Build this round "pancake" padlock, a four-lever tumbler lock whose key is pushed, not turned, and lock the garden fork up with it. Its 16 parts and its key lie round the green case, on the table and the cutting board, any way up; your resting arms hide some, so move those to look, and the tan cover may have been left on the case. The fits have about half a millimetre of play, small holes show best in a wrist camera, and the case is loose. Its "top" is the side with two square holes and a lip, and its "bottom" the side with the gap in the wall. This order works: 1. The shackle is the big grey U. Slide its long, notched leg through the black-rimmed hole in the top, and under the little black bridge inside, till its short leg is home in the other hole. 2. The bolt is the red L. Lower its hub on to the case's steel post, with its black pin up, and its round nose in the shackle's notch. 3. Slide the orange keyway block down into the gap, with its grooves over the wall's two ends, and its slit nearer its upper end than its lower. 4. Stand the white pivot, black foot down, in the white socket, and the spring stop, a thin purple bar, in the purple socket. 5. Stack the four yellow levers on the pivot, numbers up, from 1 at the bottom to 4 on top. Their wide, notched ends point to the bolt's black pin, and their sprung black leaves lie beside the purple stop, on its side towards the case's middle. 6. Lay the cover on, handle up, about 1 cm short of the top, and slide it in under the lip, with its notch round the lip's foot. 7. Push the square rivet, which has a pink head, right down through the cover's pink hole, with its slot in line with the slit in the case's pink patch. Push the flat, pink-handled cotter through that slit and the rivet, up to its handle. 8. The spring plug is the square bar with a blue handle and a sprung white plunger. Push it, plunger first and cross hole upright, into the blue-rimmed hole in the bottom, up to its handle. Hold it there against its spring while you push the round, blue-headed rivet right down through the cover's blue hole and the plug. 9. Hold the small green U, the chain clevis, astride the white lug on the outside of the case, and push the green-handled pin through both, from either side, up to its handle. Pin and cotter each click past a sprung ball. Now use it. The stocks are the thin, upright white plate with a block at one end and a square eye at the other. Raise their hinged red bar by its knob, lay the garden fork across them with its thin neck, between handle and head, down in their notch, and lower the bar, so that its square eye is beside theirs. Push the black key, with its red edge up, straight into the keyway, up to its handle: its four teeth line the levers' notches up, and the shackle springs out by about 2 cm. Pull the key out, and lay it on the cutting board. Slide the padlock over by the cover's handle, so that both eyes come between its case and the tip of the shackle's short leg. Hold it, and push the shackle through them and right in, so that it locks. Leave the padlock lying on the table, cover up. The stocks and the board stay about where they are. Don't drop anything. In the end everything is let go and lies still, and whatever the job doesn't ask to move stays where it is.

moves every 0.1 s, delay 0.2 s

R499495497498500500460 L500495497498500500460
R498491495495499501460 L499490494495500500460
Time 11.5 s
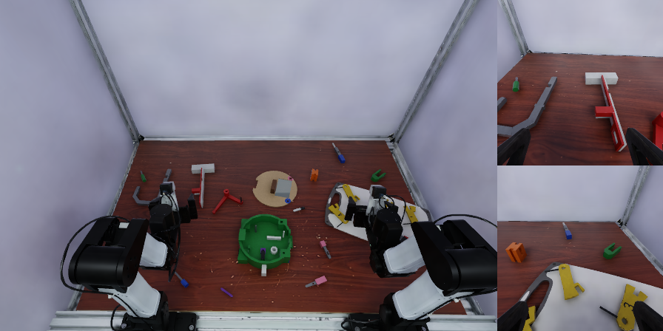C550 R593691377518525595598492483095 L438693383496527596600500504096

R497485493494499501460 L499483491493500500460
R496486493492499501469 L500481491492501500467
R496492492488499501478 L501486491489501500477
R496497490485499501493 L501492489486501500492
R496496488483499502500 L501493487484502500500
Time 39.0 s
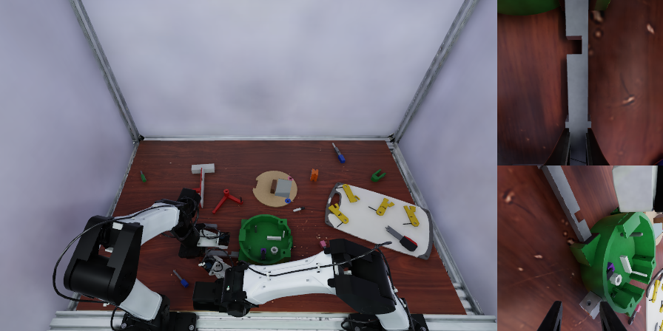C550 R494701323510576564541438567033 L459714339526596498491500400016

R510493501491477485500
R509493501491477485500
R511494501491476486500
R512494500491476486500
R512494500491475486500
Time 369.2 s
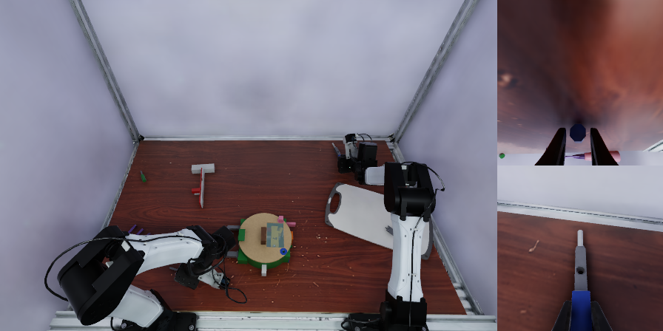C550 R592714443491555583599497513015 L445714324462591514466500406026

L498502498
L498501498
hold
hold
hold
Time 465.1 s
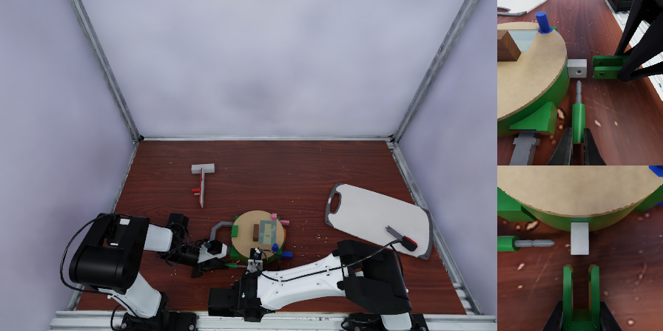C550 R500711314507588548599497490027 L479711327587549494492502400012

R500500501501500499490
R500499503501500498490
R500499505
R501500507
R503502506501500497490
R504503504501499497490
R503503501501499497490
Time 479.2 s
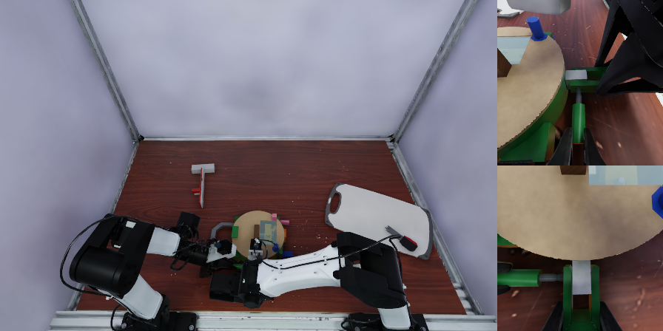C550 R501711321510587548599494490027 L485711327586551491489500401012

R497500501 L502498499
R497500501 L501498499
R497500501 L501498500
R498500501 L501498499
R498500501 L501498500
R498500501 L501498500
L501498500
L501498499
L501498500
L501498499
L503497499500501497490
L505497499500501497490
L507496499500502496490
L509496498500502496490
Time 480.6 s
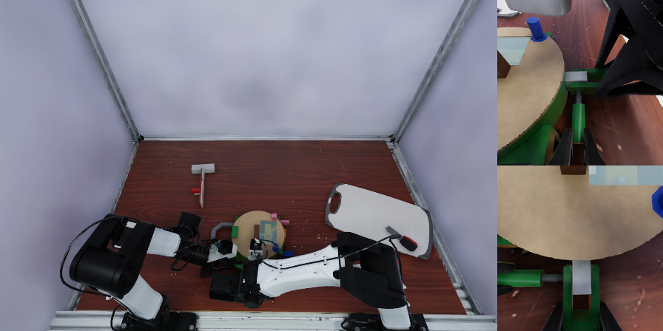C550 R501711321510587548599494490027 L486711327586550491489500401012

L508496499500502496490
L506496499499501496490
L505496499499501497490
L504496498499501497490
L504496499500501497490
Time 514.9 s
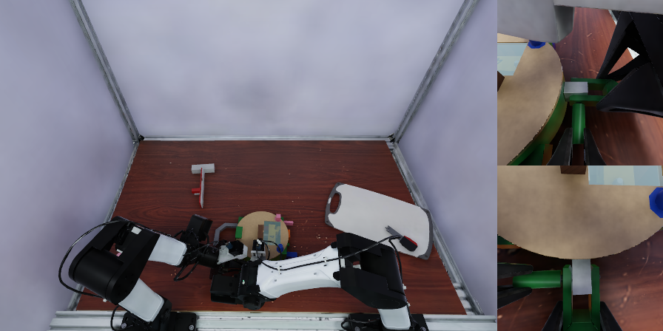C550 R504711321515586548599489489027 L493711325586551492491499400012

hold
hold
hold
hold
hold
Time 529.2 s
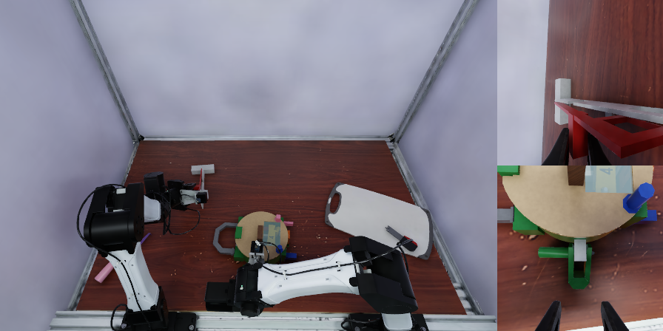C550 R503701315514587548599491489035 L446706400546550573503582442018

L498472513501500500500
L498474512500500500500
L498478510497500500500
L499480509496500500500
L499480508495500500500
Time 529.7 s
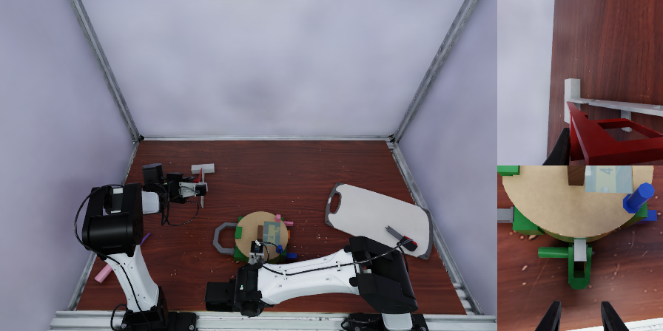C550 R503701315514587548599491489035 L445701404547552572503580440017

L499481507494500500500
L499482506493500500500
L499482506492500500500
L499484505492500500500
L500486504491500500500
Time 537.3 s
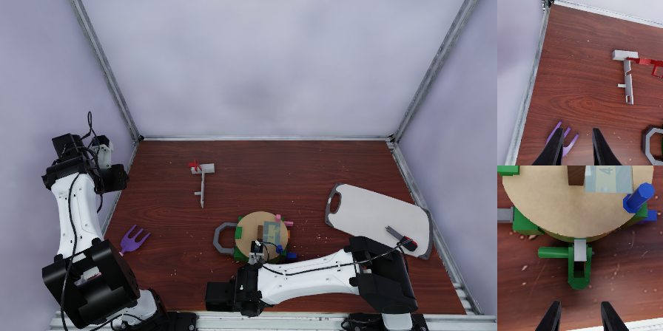C550 R503701315514587548599491489035 L407659373503579562598486514030

L494498487500487495500
L493499485499486495500
L493499485499486495500
L493498485500486496500
L494498487500489497500
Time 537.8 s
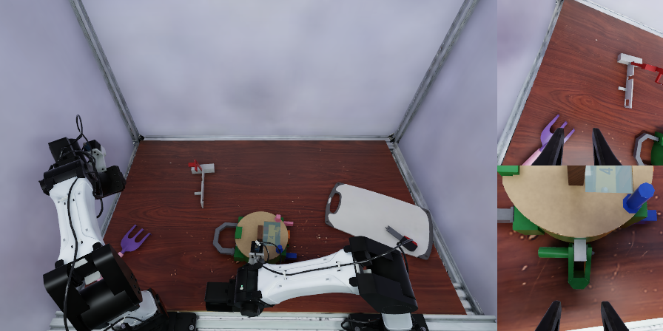C550 R503701315514587548599491489035 L405659370500579561595480526030

L495498490500492498500
L496497493500494499500
L496497493500495500500
L497497494500496500500
L497497494500496500500
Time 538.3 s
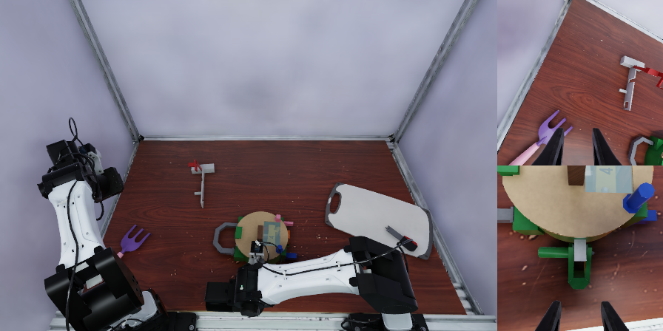C550 R503701315514587548599491489035 L404659369498580561592478532030

L498497494
L498498496
L499499498
hold
hold
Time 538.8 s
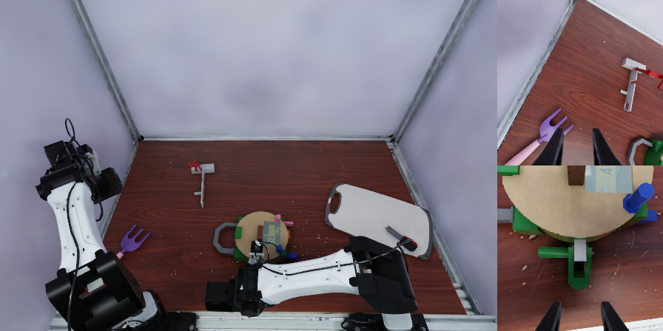C550 R503701315514587548599491489035 L403658368496579561591478535030

hold
L497503494500493497512
L493505488500486493512
L491506482500480491507
L489504482500477490500
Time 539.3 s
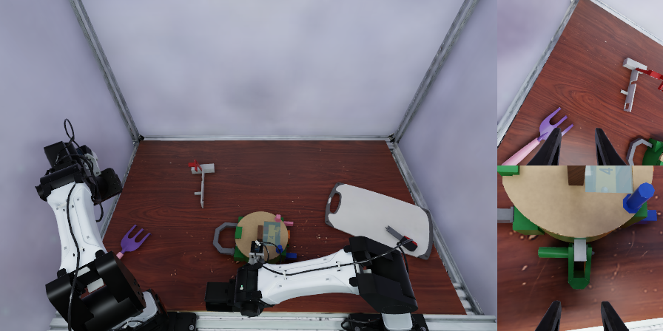C550 R503701315514587548599491489035 L403660366495580559588476540041

L491505482501476489500
L491507482501475489500
L491509481500474489500
L490508482501474489500
L490508483501474489500
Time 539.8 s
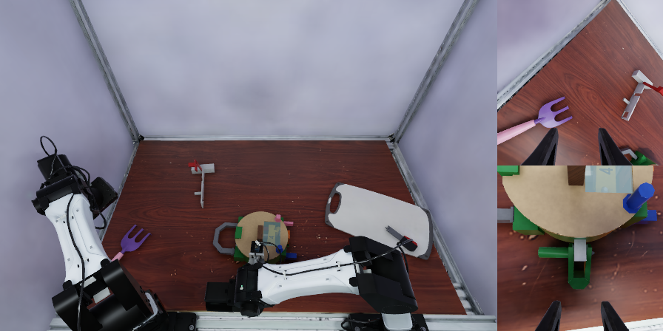C550 R503701315514587548599491489035 L399663359488582556568466565041

L490510482501474489500
L491511483501474489500
L491512482502474490500
L491512482502473490500
L491512483502473491500
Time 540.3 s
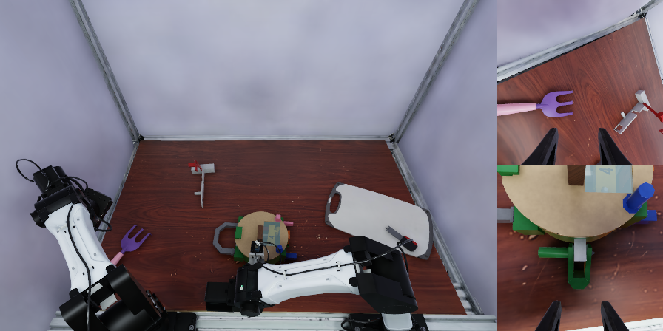C550 R503701315514587548599491489035 L395667352482584551539459582041

L489511485502473491500
L489512485502473492500
L489513484503473492500
L489514484503473492500
L489514484503473493500
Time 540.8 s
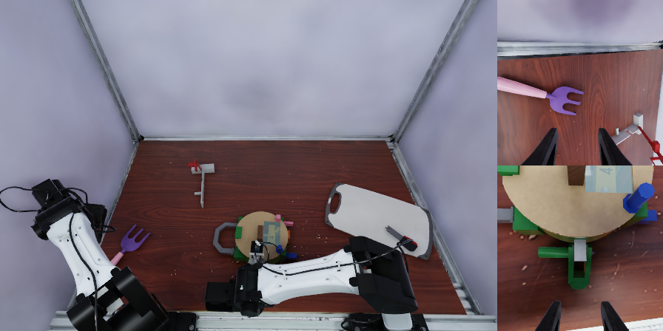C550 R503701315514587548599491489035 L392673345478587543503456590041

L489515485502473493500
L490517485502473493500
L490518485502473493500
L490519484502473493500
L490519484501473493500
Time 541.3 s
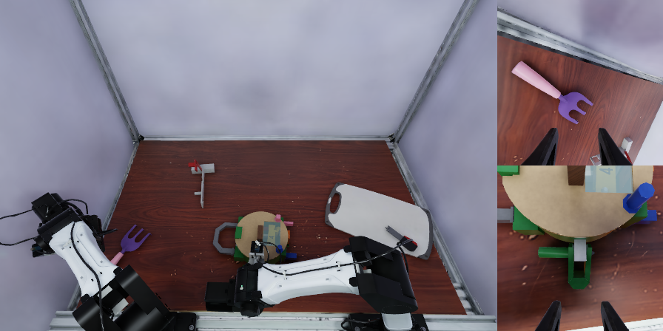C550 R503701315514587548599491489035 L389681338475590536468458585041

L491521484501473493500
L491523485500473493500
L492529484499473492500
L493530485498474492500
L494522489499480494500
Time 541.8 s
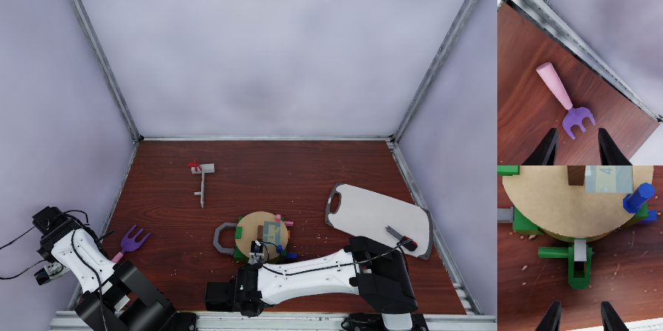C550 R503701315514587548599491489035 L386690332475593527438463569041

L494518492498484496500
L494516493498487497500
L496518493497489496500
L497517493497491496500
L498514494498493497500
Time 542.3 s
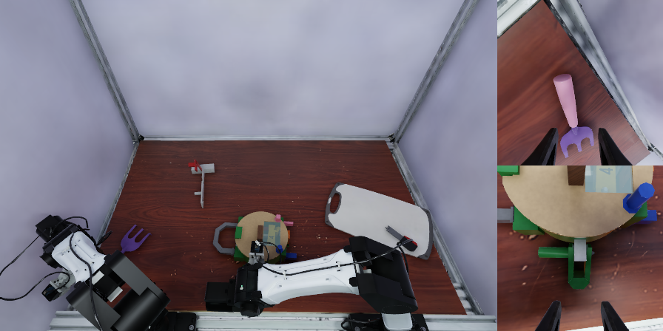C550 R503701315514587548599491489035 L384698328477595521423469555041

L498512495498494498500
L499512495497495498500
L499512496497496497500
L499513495496496497500
L500511495497497497500
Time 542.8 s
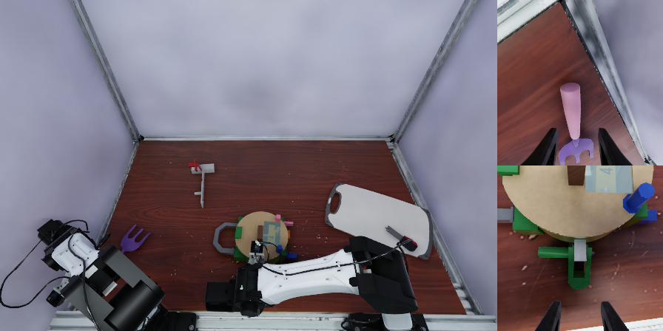C550 R503701315514587548599491489035 L384701327478596518418472550041

L500508496497498498500
L500505496
L501505497
L501505497
L501505497
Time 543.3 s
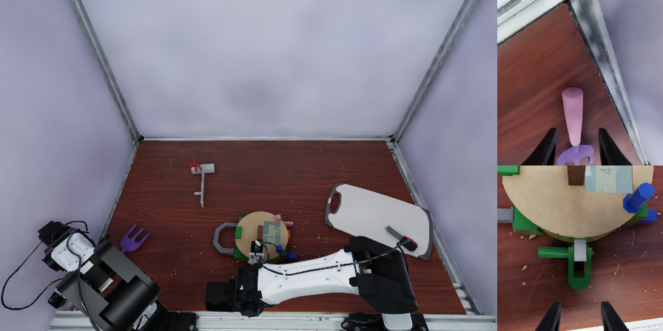C550 R503701315514587548599491489035 L383703327479596517417473549041

L501504497
L501502498
L501501499
hold
hold
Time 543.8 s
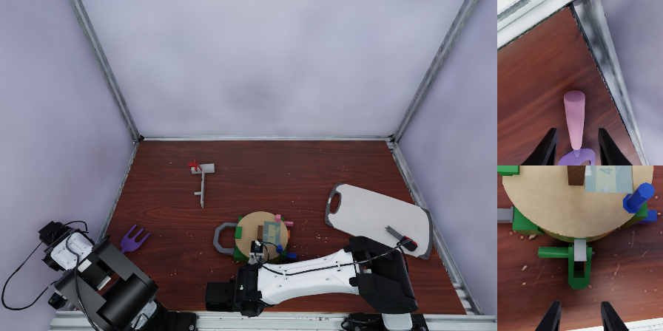C550 R503701315514587548599491489035 L383704326479597515416475549041

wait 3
L501507500
L500513500499500500500
L499513501
L495511503
L493507505501500503500
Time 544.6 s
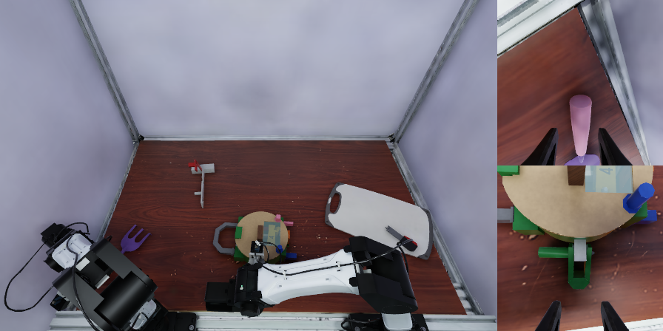C550 R503701315514587548599491489035 L384708325482598513415478549041

L493507505501500503500
L494505505
L494504505
L494505504
L495507504
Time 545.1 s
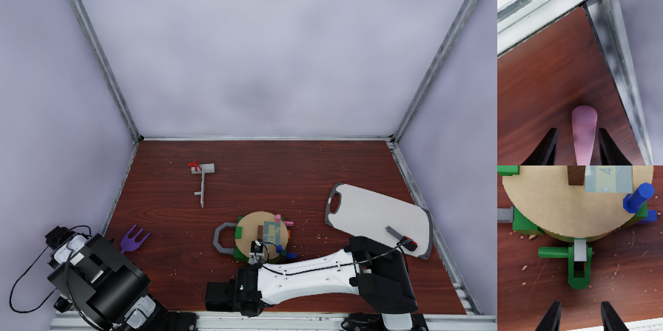C550 R503701315514587548599491489035 L383711325481597512415477548041

L495506504
L495503504
L495500504
L496499503
L497499502
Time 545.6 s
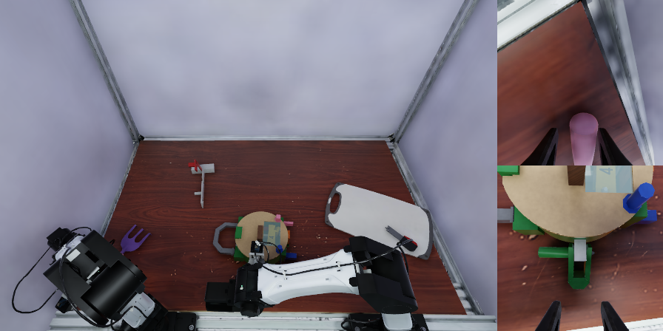C550 R503701315514587548599491489035 L383713326481597513416477548041

L497499502
L498499502
hold
hold
hold
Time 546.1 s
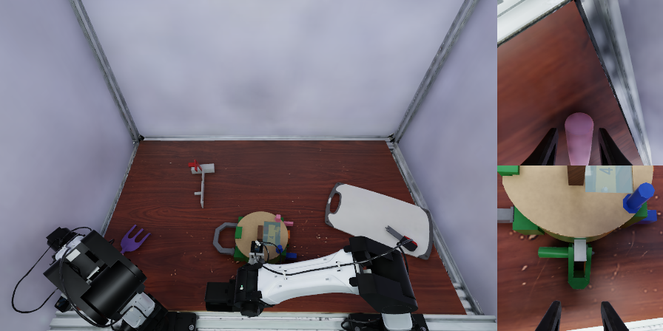C550 R503701315514587548599491489035 L382713326479597513416476548041

hold
L500500500500500500460
L500500500500500500460
L500500500500500500477
L500500500500500500477
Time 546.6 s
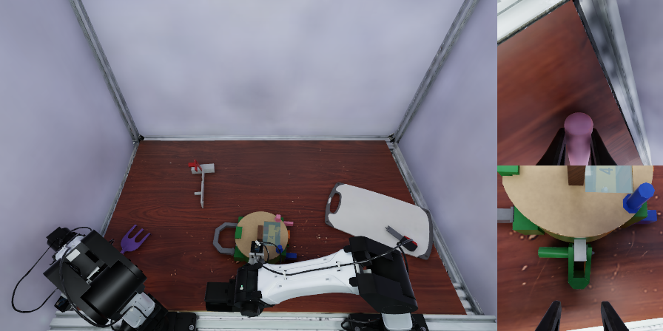C550 R503701315514587548599491489035 L382713326479597513416475548024

L500500500500500500477
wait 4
R495498505498498501500 L500490500
R490496509496496502500 L500480500
R479491519492491505500 L501469509501504501490
R470486526490488508500 L501460520503508503490
R469485524491488509500 L501465521504508504490
R467484523492485510500 L506472526503511502490
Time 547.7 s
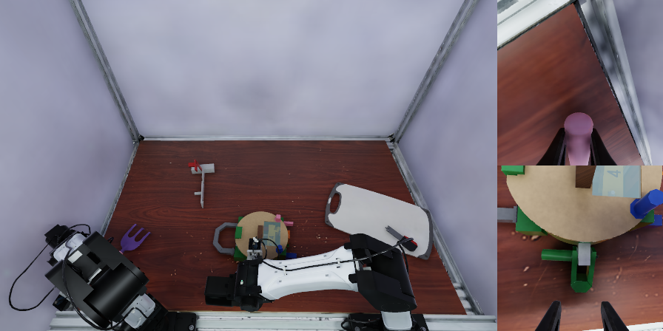C550 R500701319511589544599491494035 L382708328479597514418475551024

R466483524493482510500 L510477530502513501490
R465481525494482511500 L510478535502515501490
R464479532496481513500 L511479538503515501490
R464480534497480513500 L513483538502516500490
R465482532498480512500 L515485537502516500490
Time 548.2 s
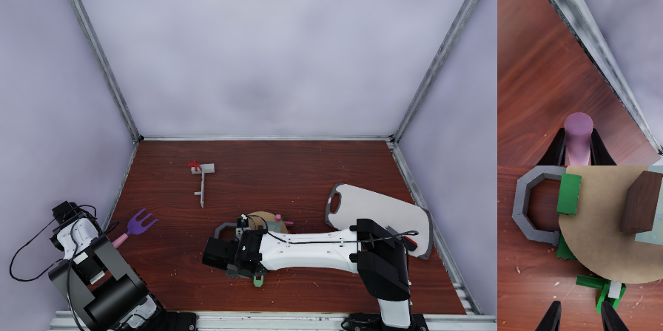C550 R492697330497593537599499510035 L386699341479596520428471563024

R464481534501480513500 L517486539502516500490
R464483536502479513500 L519487539502516500490
R467486537503479512500 L520487539502516500490
R468485540505480512500 L523489538502516499490
R469484541507480512500 L525491537502516499490
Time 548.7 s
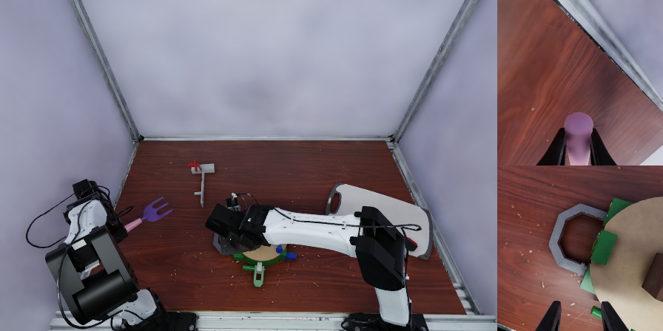C550 R484693343481592534595509530035 L395697355484596524444471577024

R469483541508480513500 L527492537502516499490
R471483542510480513500 L529494536501516499490
R473483544511480513500 L531494536501516498490
R474482545512480513500 L532495535501516498490
R475481546513480512500 L534497532501516498490
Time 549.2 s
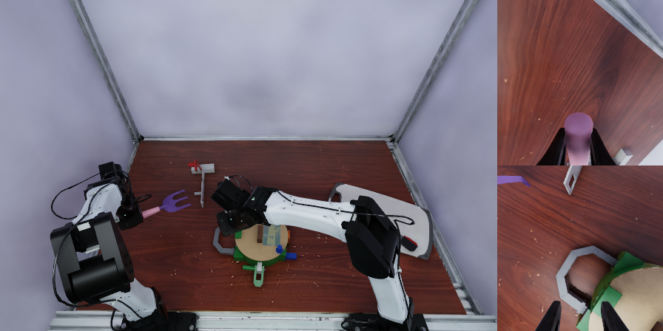C550 R479692358468588534587513548035 L407696369489596526462472588024

R476480546514481512500 L535499530501516498490
R478480545515481512500 L536500529501515498490
R481480546517481512500 L537501529501515498490
R484480548518481512500 L538502528501515498490
R485479545518482511500 L534501525501513497490
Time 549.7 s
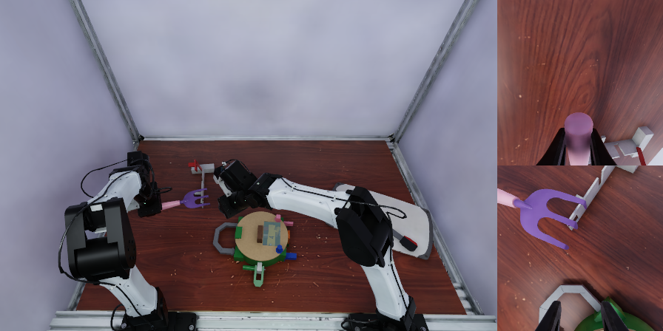C550 R477691374456582537576512564035 L421699379495597525480475595024

R486478542518484511500 L525501520502510497490
R486477536517485510500 L517500516502507498490
R487478530516486510500 L513499513502505498490
R488478527514488509500 L512498513502505498490
R489479524512490509500 L510497513503504498490
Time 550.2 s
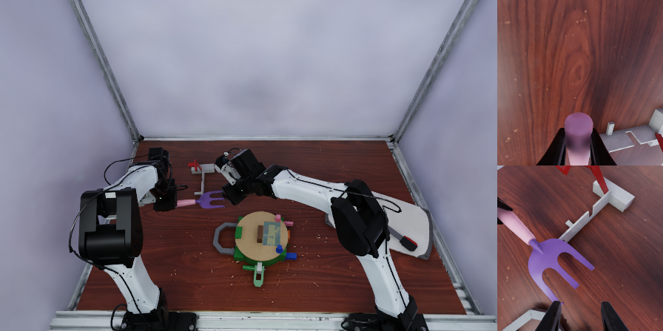C550 R477691387447574541565504576035 L431702383499597523491477597024

R488480519510492508500 L507496511503503498490
R489481517509493508500 L505494510503502498490
R490482517509494508500 L504494509503502498490
R491482518509494508500 L504494509503502498490
R492482520509494508500 L503494509503502498490
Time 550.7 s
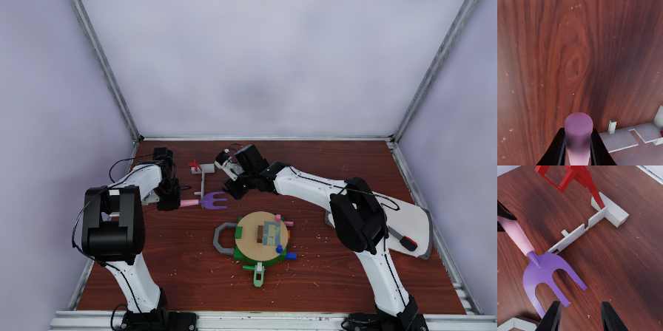C550 R477690392443571542559500580035 L433703384499597523493477597024

R493482520509494508500 L503494509503502498490
R492482517508494508500 L503495507502502498490
R491481514507495508500 L502497505
R489481511507496508500 L501499502
R489482510506496508500
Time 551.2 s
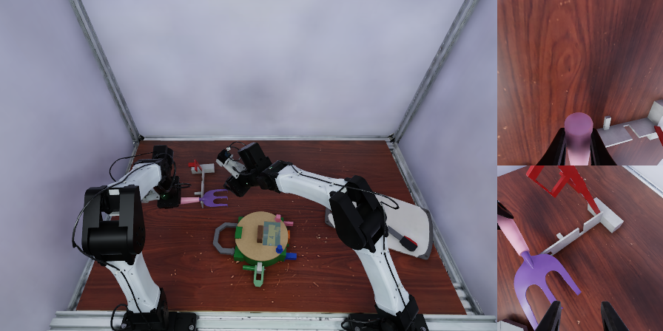C550 R478690395442569543557497582035 L434702386501597525494475597024

R489482510506497507500
R490483509505497507500
R492485508504498506500
R495489506503498505500
R498494504502499502500
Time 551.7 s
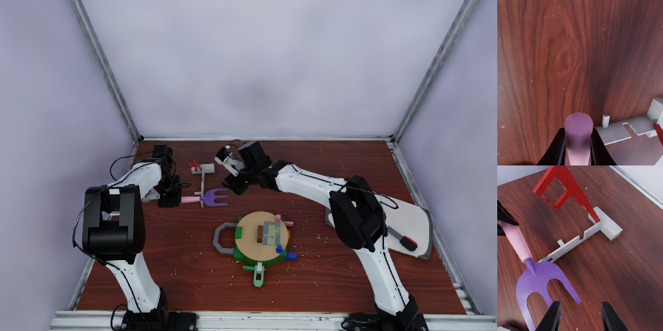C550 R476686396438565544555497583035 L434702387502597525495475597024

R499499502
hold
R500502499
R500502499
hold
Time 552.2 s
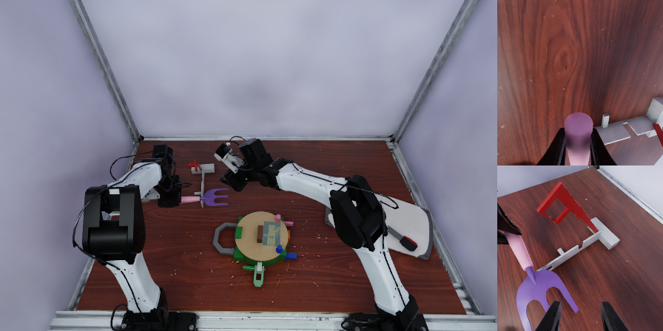C550 R475685398436562545554496584035 L434702386502597525495475597024

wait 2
L498501509
L495501518500499501490
L495502527
L495502529
L494502529500499502490
L493502528
L492503526
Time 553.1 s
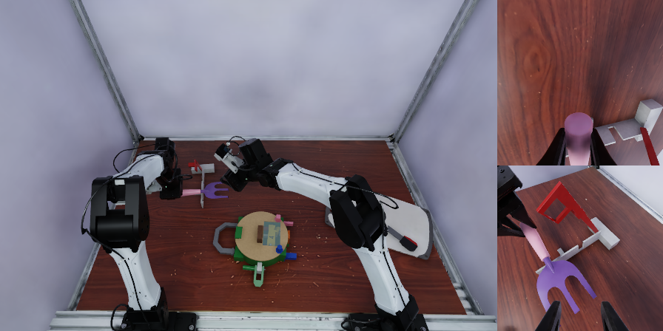C550 R475685398436562545554496584035 L434702397502597526495474597024

L492503523
L492503516499498502490
L492504512
L492504509
L492504509
